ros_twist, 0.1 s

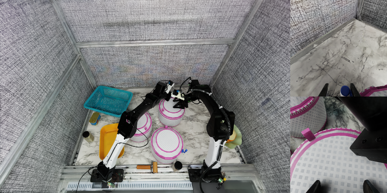R 431 -154 178, 10 71 -69, 99 -15 -1, 53. L 548 -138 172, 60 -66 -45, -73 -68 1, 25. Camera -104 47 903, 64 2 -77, 0 -100 -2

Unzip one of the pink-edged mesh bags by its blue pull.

right_twist: {linear: {x: -0.006, y: -0.001, z: 0.005}, angular: {x: 0.04, y: -0.06, z: 0.02}}
right_gripper: {position: 0.052}
left_twist: {linear: {x: 0.000, y: 0.000, z: 0.000}, angular: {x: 0.03, y: 0.02, z: -0.01}}
left_gripper: {position: 0.026}
